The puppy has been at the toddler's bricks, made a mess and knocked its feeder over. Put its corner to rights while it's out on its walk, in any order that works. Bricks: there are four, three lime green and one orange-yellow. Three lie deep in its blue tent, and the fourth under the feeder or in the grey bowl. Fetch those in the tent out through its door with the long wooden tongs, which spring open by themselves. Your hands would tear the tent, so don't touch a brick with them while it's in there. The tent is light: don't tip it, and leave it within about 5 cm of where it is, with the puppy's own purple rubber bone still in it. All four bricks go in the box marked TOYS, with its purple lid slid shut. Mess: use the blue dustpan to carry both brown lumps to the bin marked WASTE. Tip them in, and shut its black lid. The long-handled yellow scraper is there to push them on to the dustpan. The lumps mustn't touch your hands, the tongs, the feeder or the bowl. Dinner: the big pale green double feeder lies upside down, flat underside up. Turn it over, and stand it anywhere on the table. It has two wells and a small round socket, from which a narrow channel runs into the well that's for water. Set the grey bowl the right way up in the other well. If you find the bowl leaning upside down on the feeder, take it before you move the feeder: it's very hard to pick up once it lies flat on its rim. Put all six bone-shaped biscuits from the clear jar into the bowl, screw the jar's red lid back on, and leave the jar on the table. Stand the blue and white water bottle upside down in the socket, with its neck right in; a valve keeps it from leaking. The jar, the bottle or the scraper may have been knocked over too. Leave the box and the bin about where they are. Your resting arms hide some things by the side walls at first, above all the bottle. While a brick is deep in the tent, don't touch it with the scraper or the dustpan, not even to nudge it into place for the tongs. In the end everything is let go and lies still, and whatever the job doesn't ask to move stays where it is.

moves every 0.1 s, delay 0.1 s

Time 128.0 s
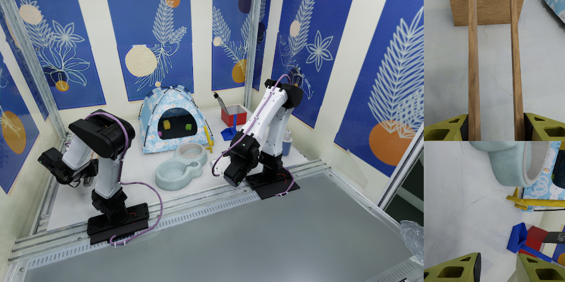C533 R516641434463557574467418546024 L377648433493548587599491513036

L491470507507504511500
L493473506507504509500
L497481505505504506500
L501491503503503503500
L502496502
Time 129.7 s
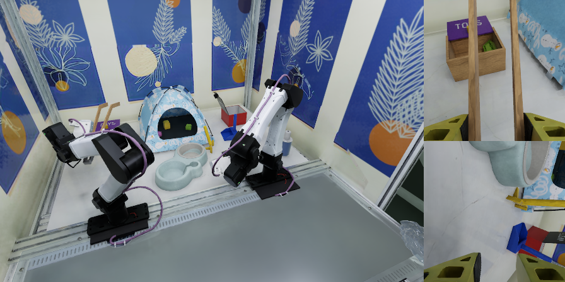C533 R516641434463557574467418546024 L384620442493536593600505505036

L527455515498496495500
L531458514498498496500
L533457513498499497500
L535460511498500497500
L536462511499501498500
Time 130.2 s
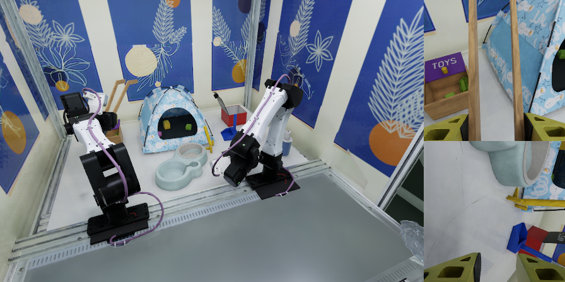C533 R516641434463557574467418546024 L402597449504533594600506494036

L533469506498500498500
L530476504497499498500
L524483499495497499500
L521488497494495500500
L518493492494493500500
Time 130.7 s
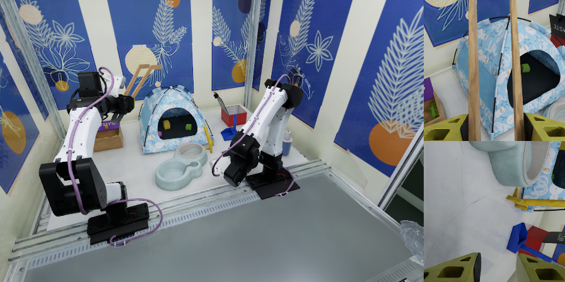C533 R516641434463557574467418546024 L423583450518531593598506479036

L515497490494491500500
L510501487494489501500
L507501485494488501500
L505500483495486501500
L503499482496485501500
